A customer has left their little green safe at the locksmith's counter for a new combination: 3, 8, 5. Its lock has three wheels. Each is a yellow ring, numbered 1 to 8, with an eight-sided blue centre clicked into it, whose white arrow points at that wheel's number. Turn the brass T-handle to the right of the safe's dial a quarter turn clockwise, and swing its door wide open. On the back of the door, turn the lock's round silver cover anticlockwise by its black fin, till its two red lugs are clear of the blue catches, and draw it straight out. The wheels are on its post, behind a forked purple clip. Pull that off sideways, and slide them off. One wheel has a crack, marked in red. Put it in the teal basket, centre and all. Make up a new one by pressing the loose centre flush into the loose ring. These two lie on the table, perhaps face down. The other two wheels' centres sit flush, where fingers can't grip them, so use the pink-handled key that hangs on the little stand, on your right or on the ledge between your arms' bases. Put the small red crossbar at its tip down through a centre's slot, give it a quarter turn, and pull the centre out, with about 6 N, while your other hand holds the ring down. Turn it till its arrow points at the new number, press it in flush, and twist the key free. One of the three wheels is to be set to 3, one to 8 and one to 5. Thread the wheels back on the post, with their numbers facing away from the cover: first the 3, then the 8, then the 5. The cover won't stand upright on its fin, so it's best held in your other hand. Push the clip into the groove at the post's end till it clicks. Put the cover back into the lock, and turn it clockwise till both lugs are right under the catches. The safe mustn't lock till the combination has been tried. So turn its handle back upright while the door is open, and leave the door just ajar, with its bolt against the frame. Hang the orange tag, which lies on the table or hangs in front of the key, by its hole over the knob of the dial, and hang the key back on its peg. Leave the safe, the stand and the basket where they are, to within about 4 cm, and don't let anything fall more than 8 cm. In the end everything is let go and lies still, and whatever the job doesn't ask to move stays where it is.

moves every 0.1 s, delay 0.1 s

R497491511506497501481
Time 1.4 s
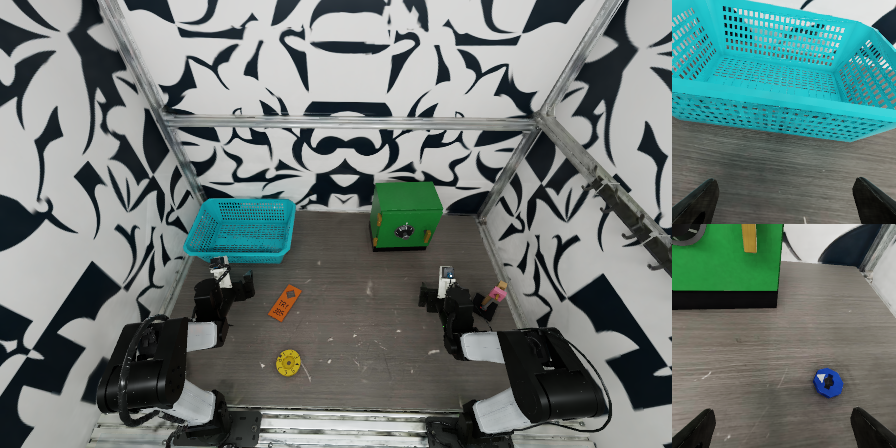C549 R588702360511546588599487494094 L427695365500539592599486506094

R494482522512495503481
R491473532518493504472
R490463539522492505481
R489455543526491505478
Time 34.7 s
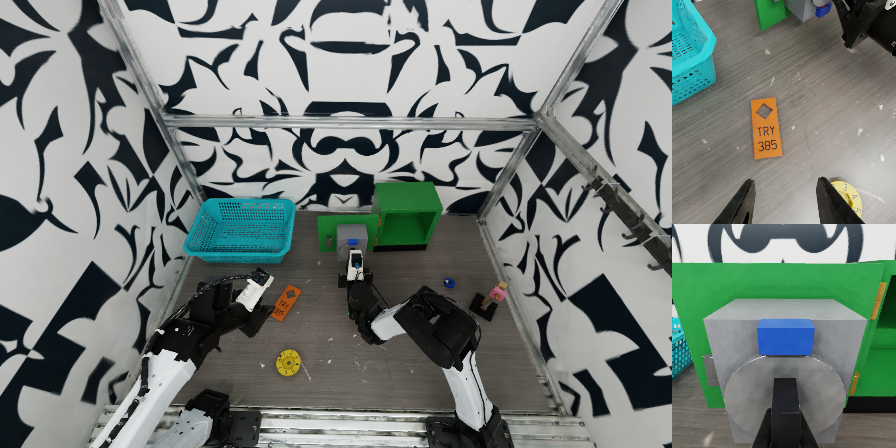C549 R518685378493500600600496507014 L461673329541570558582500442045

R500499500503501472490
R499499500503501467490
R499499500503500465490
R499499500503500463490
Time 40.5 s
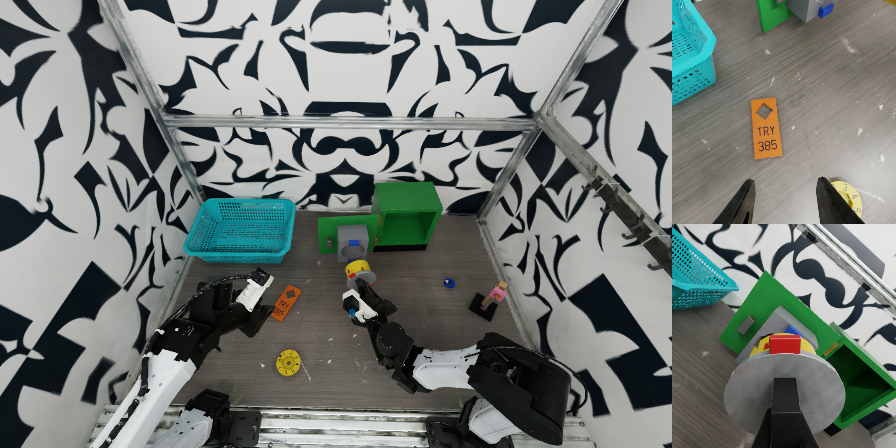C549 R526669344466503594574439529014 L461673329541570558582500442045

R486504466477453513490
R484503462477451513490 L509496496504509494500
R483498458477450515490 L518491491509518487500
R484495455478449516490 L527487486514526481500
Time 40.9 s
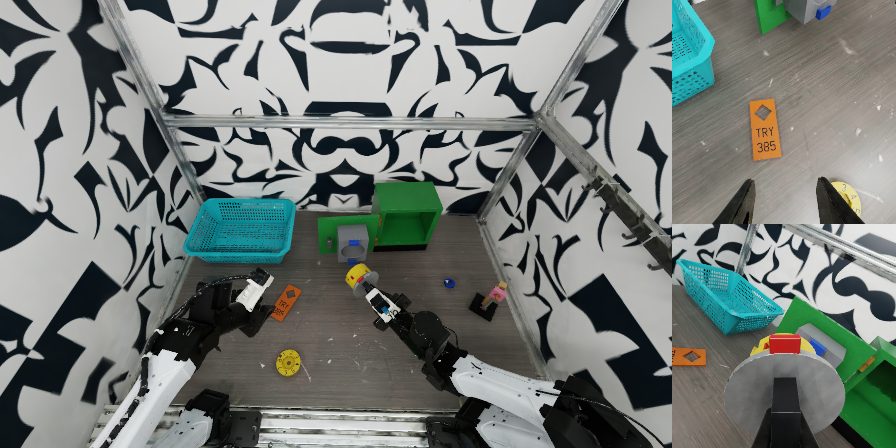C549 R527666339433510574564457564014 L462672328546567558579498439045

R485492452478448517490 L533483482517532478500
R487486451479447517490 L538479482519535477500
R489479450480447518490 L539477481520536476500
R488475454483451518490 L540478481521537475500
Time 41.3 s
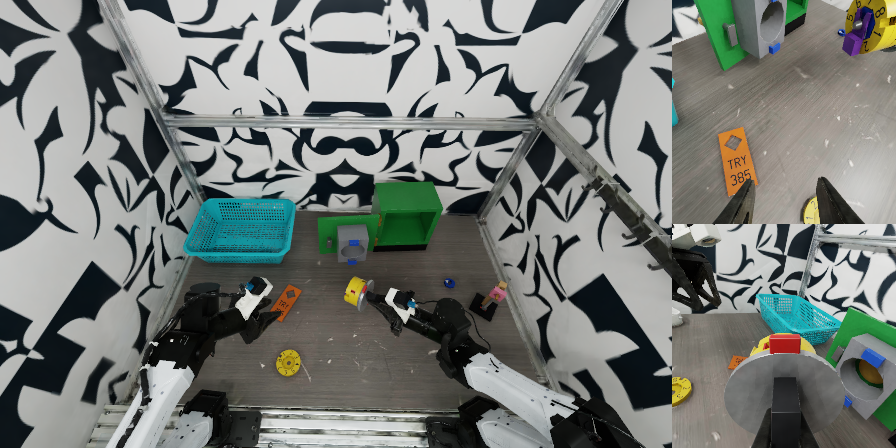C549 R526666329408509539537484592014 L469669324573547550559492420045

R487470458487455518490 L540479480521537475500
R483471468494467513490 L543485482518537475500
R480475477499478508490 L545490484516537477500
R485480487502488505490 L547495487513535479500
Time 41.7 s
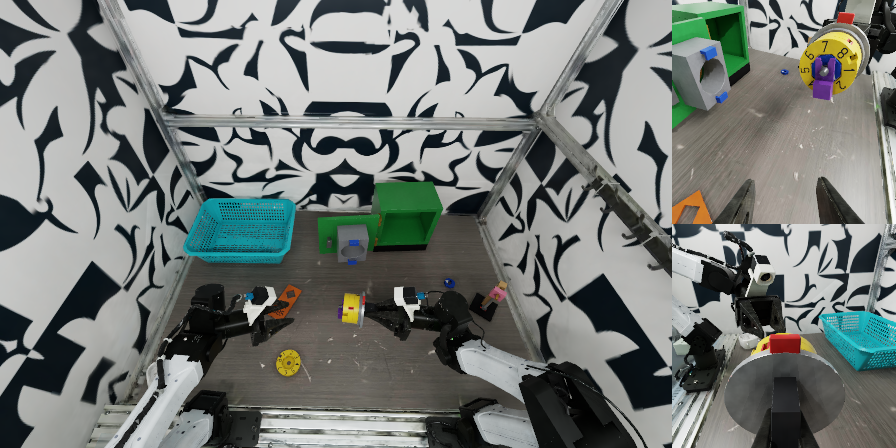C549 R521661321400497507507499600014 L481668320594522526528493404045

R490488494501493503490 L546496490511531481500
R496496500499497501490 L538492492510521486500
R497499502 L531486494511512490500
R497500503 L525482495510506494500
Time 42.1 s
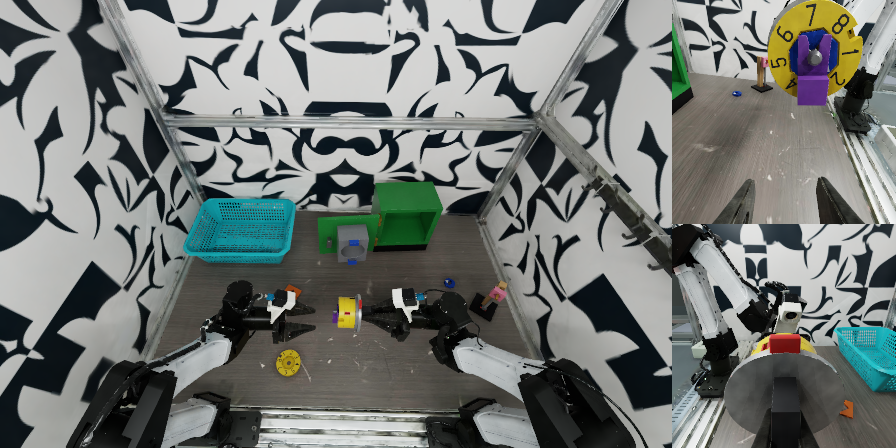C549 R519658318400494501501496600014 L494671318600508502502494400045

R497500503 L523489497506502496500
R497500503 L515495501
R497500504 L508498504
R498500504 L503498505
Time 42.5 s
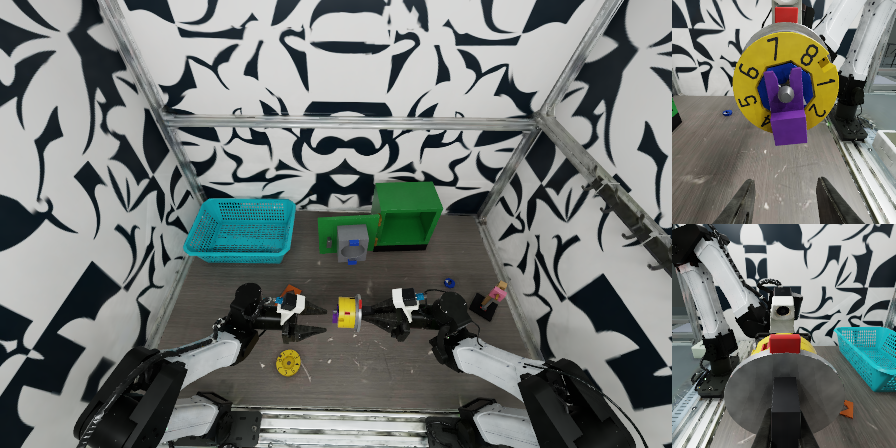C549 R519658318400494501501496600014 L499669317600505498498500400045

R497500504 L502499503
R497500504 L502501502
R497500503 L502501502
R497500504 L502502501
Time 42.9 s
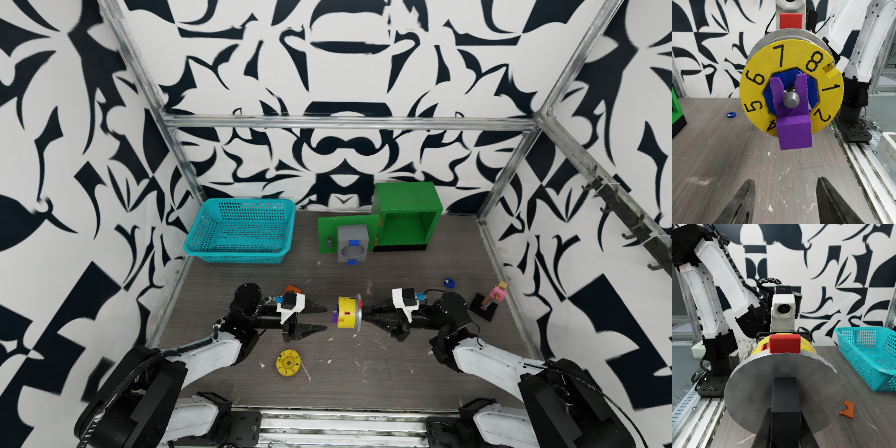C549 R519658318400494501501496600014 L499668317600504499499500400045

R497500504 L502502501
R498500504 L502502501
R498500504 L502502501
R497500503 L502502501
R497500503 L502502501
R497500503 L502502501
R497500504 L501502501
R497500504
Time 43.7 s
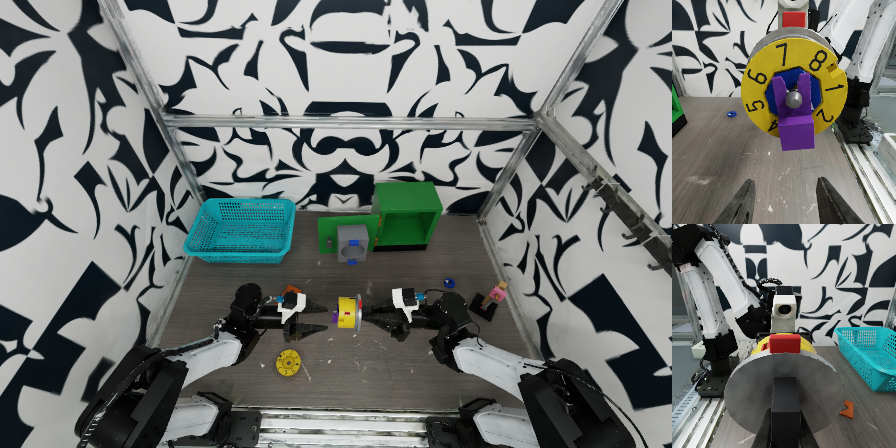C549 R519658318400494501501497600014 L500669317600505500500499400045

R497500504
R498500504
R498500504
R497500504
R497500503
R497500503
R497500504
R497500504
R497500504
R498500504
R498500504
R498500503
R497500502
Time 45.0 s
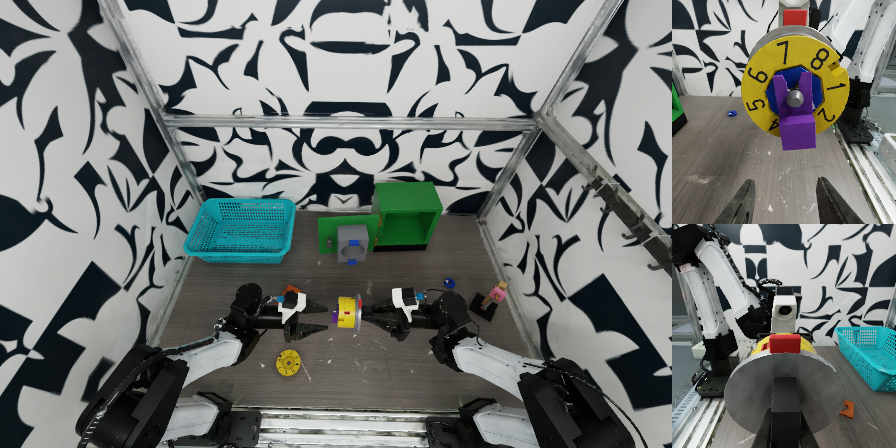C549 R519658318400495501501497600014 L500669318600505500500499400045

R498500503
R498500503 L499490498496500500500
R498500503 L498481496492500500500
R498500503 L498474495489500500500
R498500503 L499471496488500500500
R498500503 L503482498489500501500
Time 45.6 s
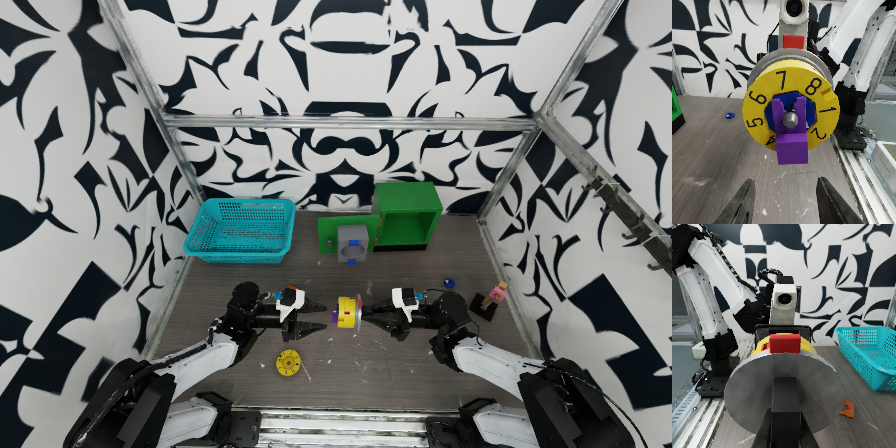C549 R519658318400495501501497600014 L499662317600503500501494400045

R498500503 L506493498491500501500
R498500503 L507498498493500501500
R498500503 L507499500496499501500
R498500502 L508498502
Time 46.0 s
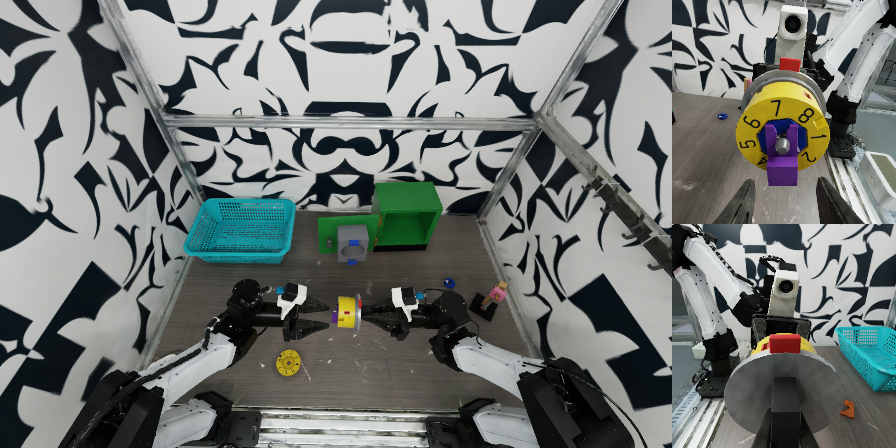C549 R519658318400495501501497600014 L501660315600504499500487401045

R498500502 L509498502
R498500502 L507498503
R499500502 L504497504
R499501502 L502495504
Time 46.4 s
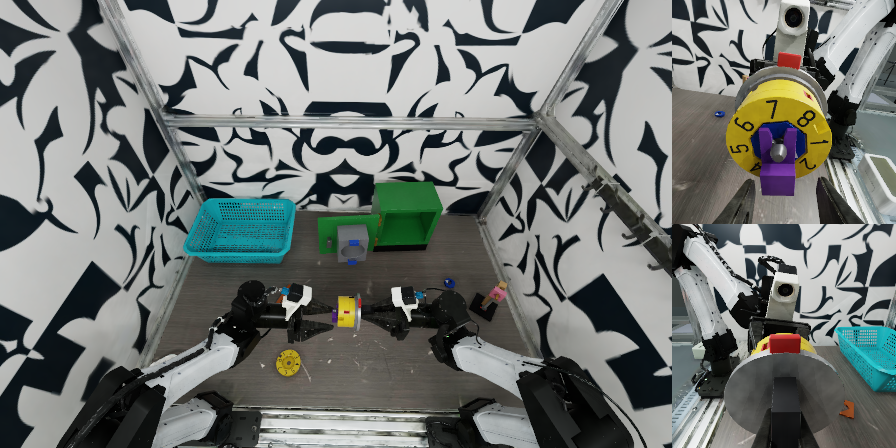C549 R519658318400495501501497600014 L503662315600505499500485401045

R499501501 L501494503
R499501501 L501494502
L501494502
R499501501 L501494502
R499501501 L501494502
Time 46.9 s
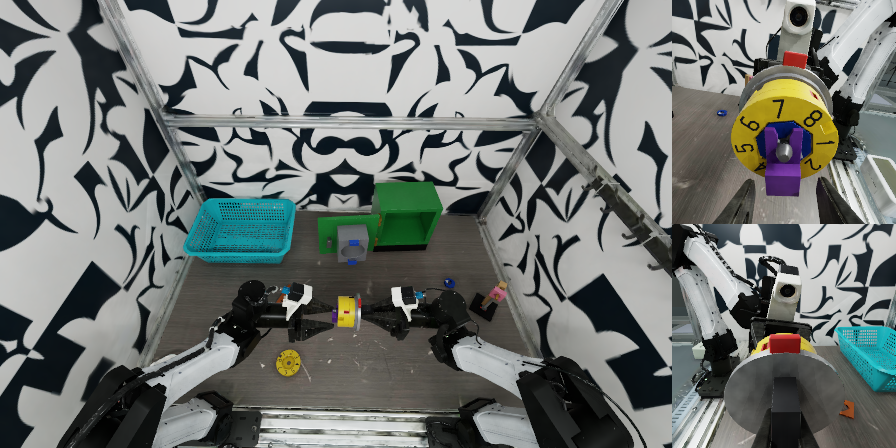C549 R519658318400495501501497600014 L503661316600505500501485401045

L501495501
L501498500
R499499501
R499499501
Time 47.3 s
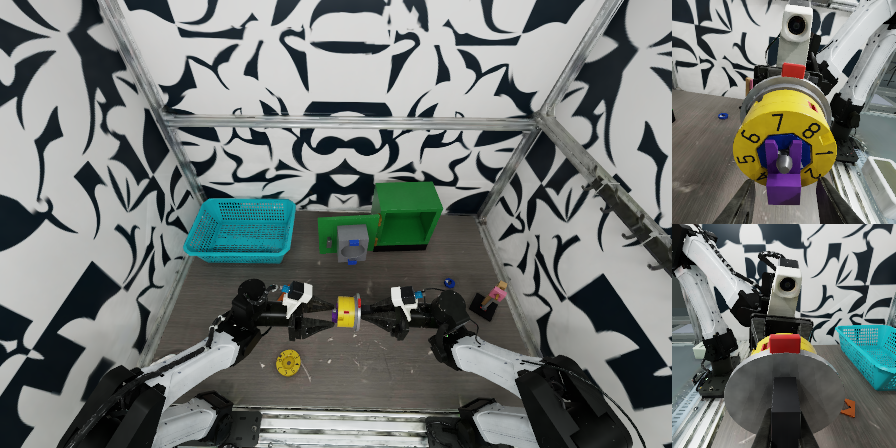C549 R519659318400495501501498600014 L504660316600505500501486401045

hold
hold
hold
L500500500500500500466
L500500500500500500466
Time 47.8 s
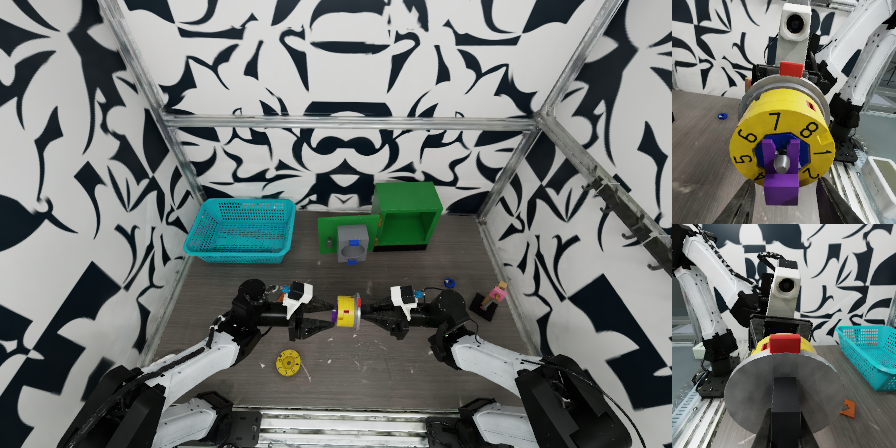C549 R518658319400495501501498600014 L504660316600505500501486401029

L499500500500500500482
L499500500500500500489
L500500500500500500489
L500500500500500500489
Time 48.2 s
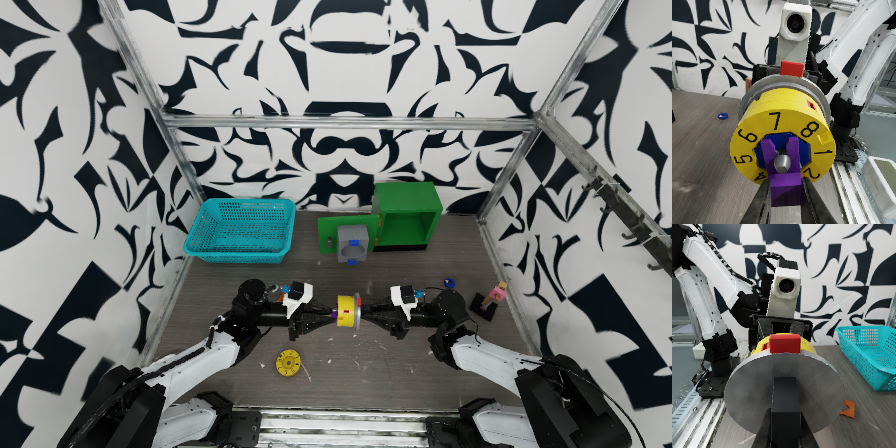C549 R518658319400495500501498600014 L504660316600505500501486401022

L499505499
L499511499
R500498500 L498516498
R500496500 L498521497
R500493500 L497525495
R500490500 L497525495497500501490
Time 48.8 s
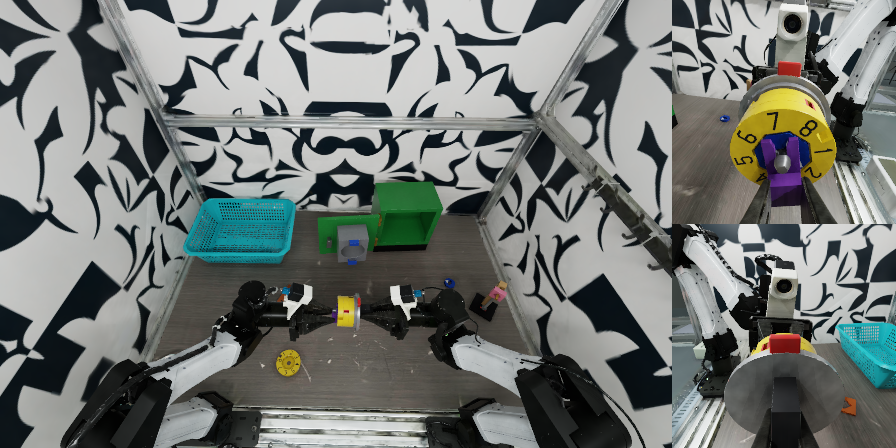C549 R518660319400496500500501600014 L504662316600503501501490401022

R500487501504500501490 L496525494496500502490
R500485501505500502490 L497521495495500502490
R501488500505500502490 L497519495496500502490
R501495498504500501490 L497515496
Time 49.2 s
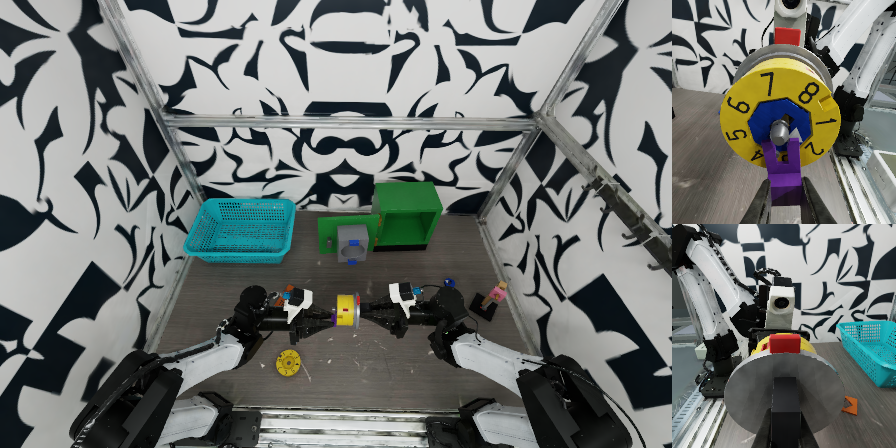C549 R518658320400496500500501600014 L504666316600504501501488401022

R501498497503500501490 L497517495
R501500497503500501490 L497517495
R501500497503500501490 L497512496
R501501497 L497508497
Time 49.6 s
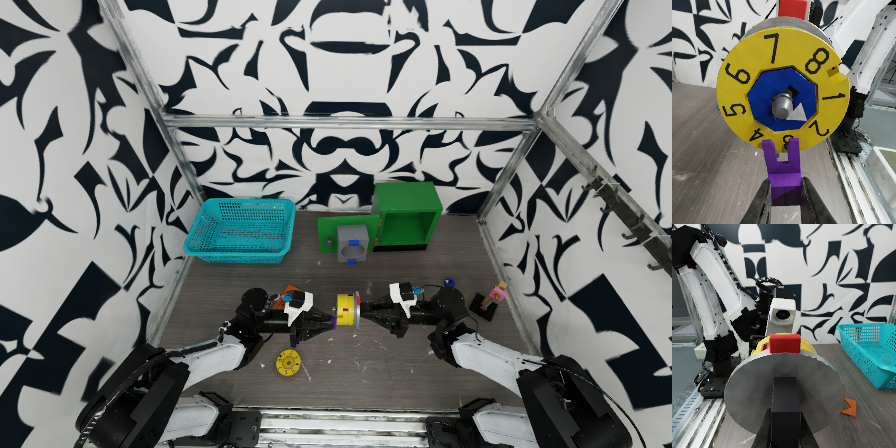C549 R518658319400495500500500600014 L503670315600505501501486401022

R501502497 L497505497
R501503497 L497506497
R501504498 L497507496
R501504497 L497507496
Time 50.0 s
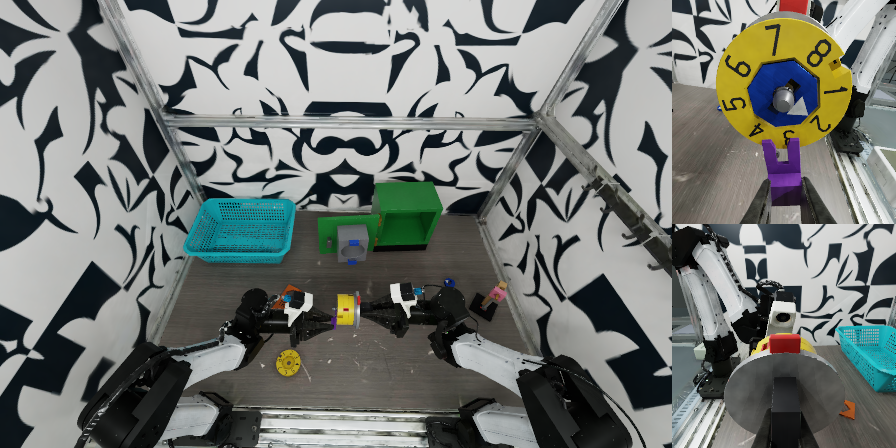C549 R518657319400495500500499600014 L503669315600504501501487401022

R501504498 L497507496
R501504498 L497507497
R501504498 L497507497
R501504498 L498505497
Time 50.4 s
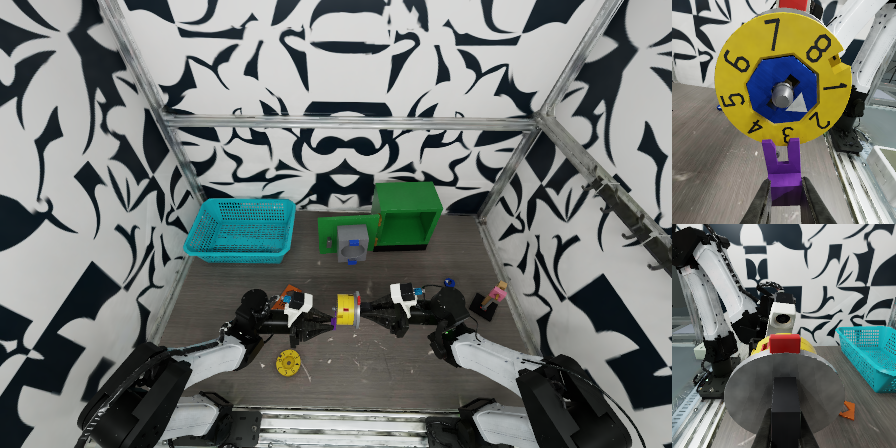C549 R518657319400495500500498600014 L503670315600505501501486401022

R501504498 L498504498
R501504498 L498503498
R501504498 L498504498
R501504498 L498503498
R501505498 L498503498
R500504498 L498504498
R500503498 L498504498
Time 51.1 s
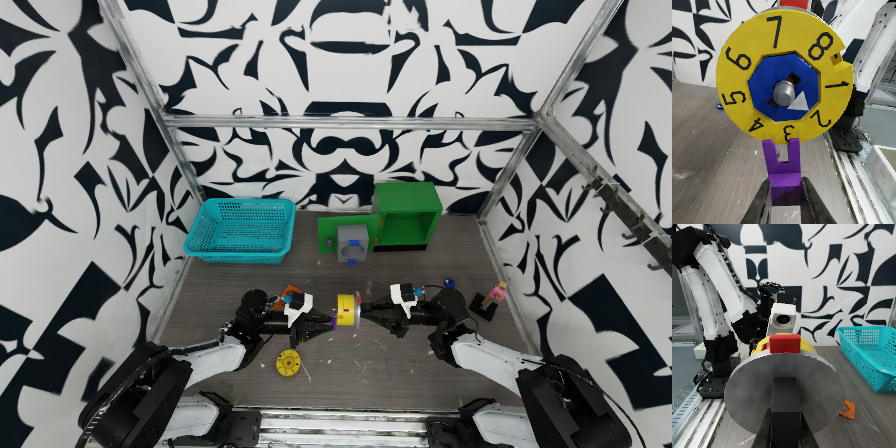C549 R518658319400495500500499600014 L503670315600505501501486401022

L498503498
L498504498
L498504498
L498503498
L498504498
L498503498
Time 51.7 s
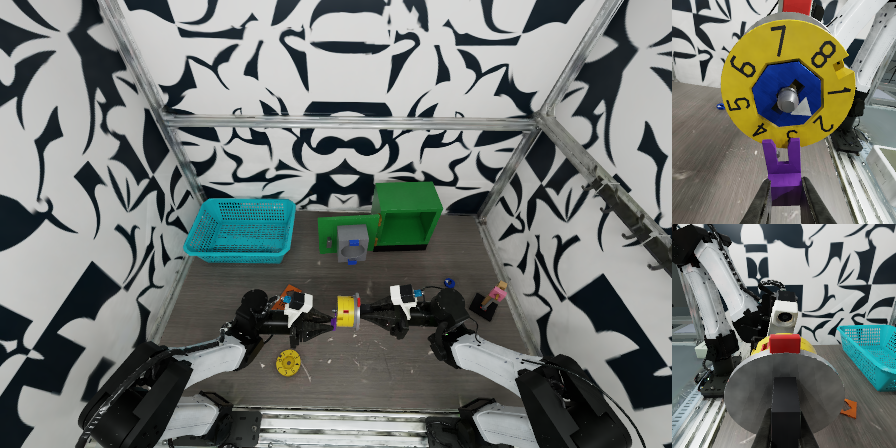C549 R518658319400495499499499600014 L503670315600505501501486401022

L498503497
L498504497
L486503497
L473502498
L468505501499500505490
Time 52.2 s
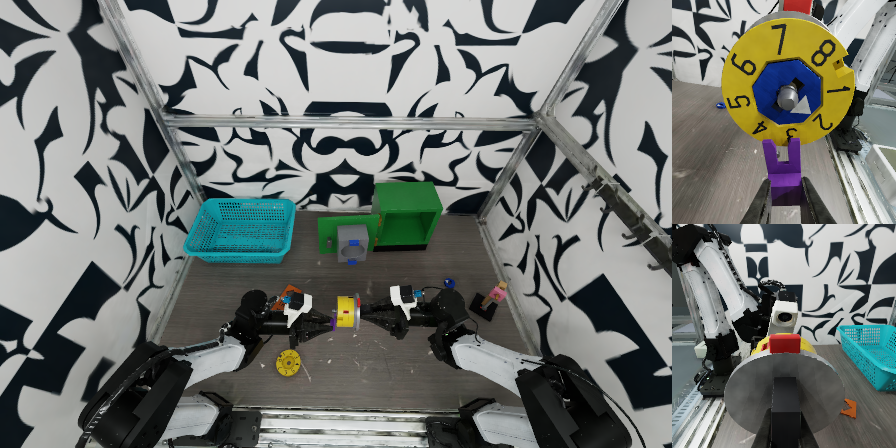C549 R518659319400495500500498600014 L500671316600505502503485401022

L471508501498501510490
L482519506495500521490
L489528514492498530490
L491540517488495538490
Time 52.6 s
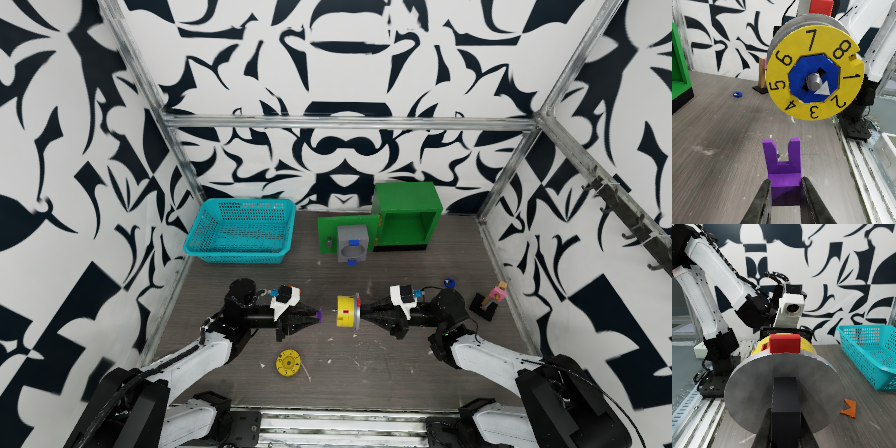C549 R518659319400495500500498600014 L494670322598518506509488401022

L489551518485493543490
L488557516484492546490
L486556515485492547490
L484550516487491546490
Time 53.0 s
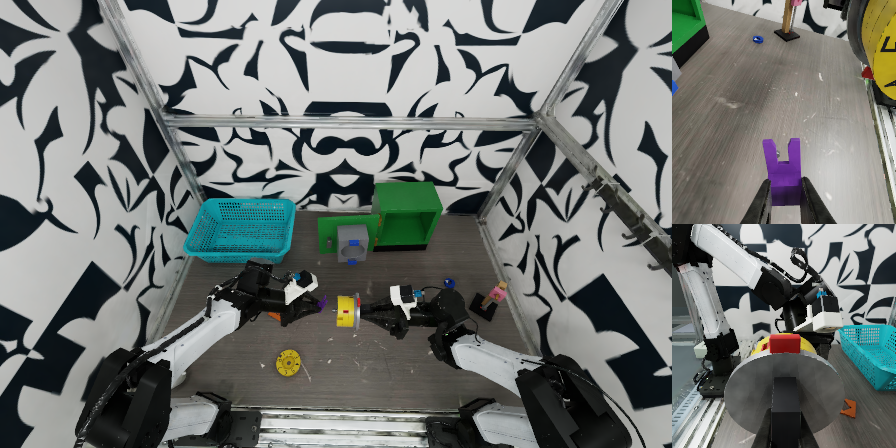C549 R518659319400495500500498600014 L494681331582556510523484404022

L482545520488490546490
L481542521489490546490
L480540522489489546490
L478539521489488546490
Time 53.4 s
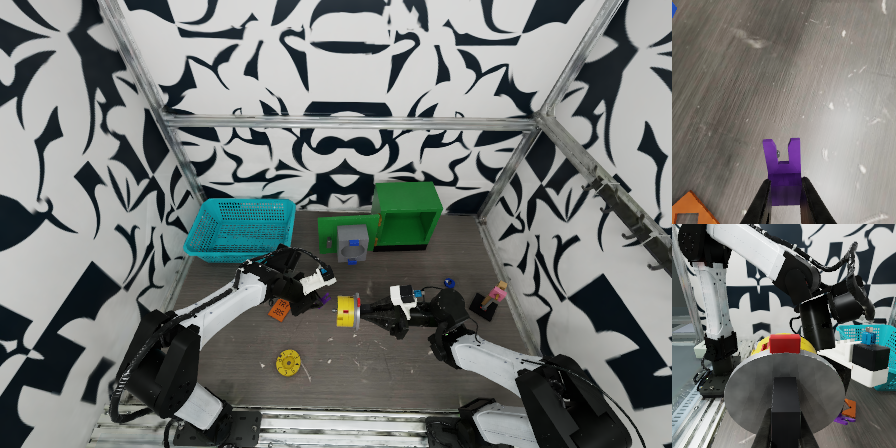C549 R518659319400495500500498600014 L494693341551585510536490407022

L476538519489488546490
L475537514489489540490
L475536507489490534490
L476535498490493525490
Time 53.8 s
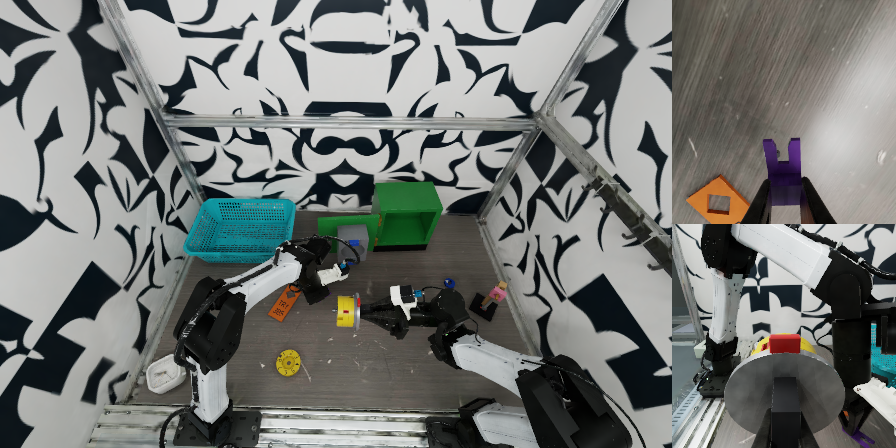C549 R518658319400495500500498600014 L493704350515599508546500411022

L480533493491495517490
L485522491493498510490
L490512492495499506490
L493505493496499504490
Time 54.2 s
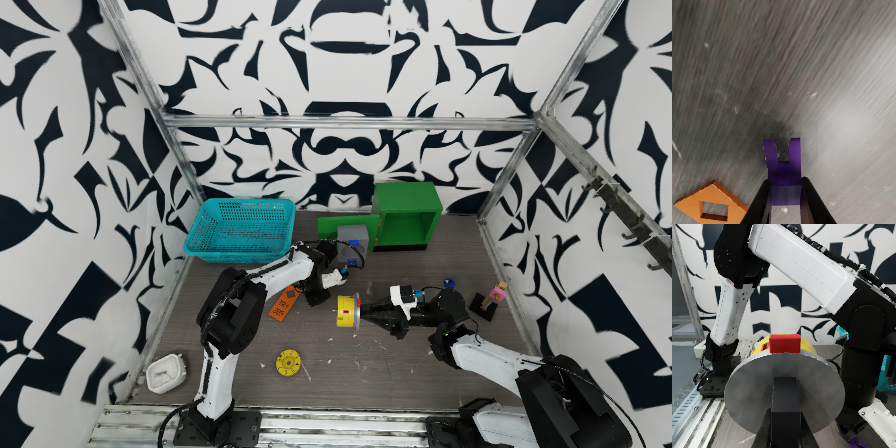C549 R518658319400495500500498600014 L490711350504600503549501413022

L494504493496499504490
L494504493496499503490
L494504492496499503490
L494504492496499503490
L494504492496499503490
L494504492496499503490
L494504492496500503490
L494504492496500503490
L495504493496500503490
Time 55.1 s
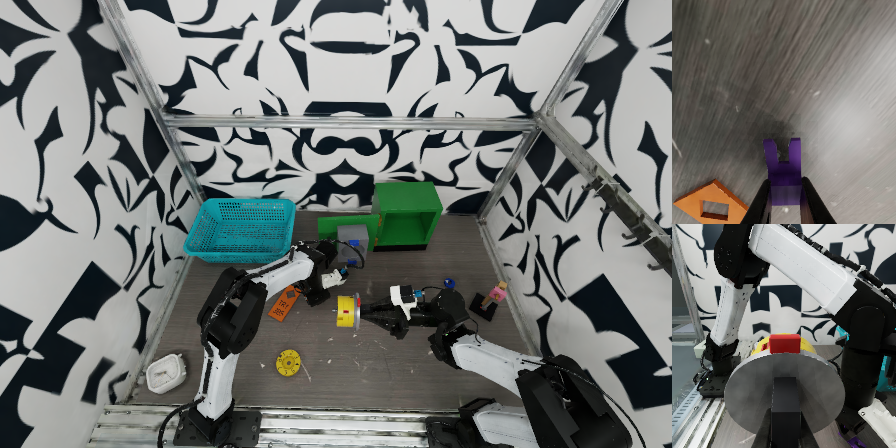C549 R518658319400495500500498600014 L489711350503600503549501413022

L495504493496500503490
L495504493496500503490
L496504494496500502490
L496503494496500502490
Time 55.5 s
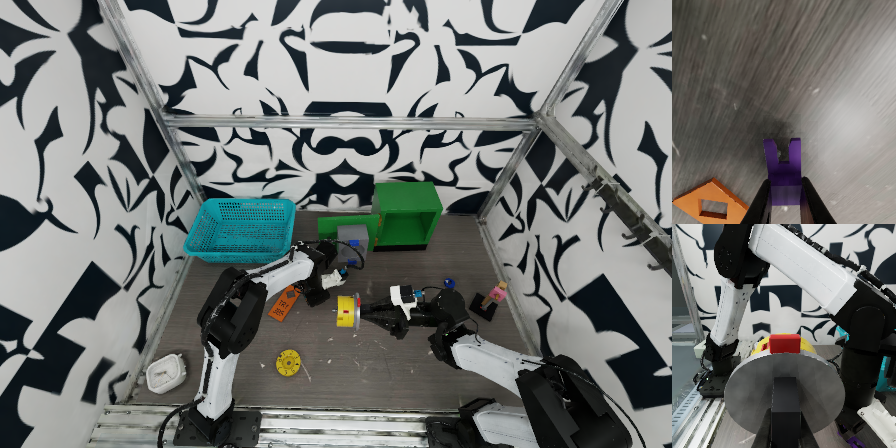C549 R518658319400495500500498600014 L489712349503600503549501413022

L496503495497500502490
L496503495497500502490
L496503495497500502490
L497503495497500502490
L496503495497500502490
L497503496497500502490
L497502496497500502490
L497502496
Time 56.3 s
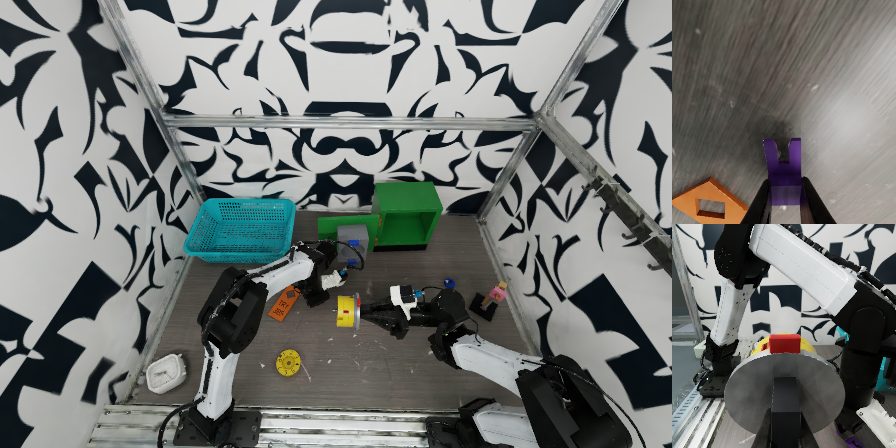C549 R518658319400495500500498600014 L489712349502600501549500413022

L498501497
L498501498
L498501498
L498503498
L498505498
L498507498
L498509498
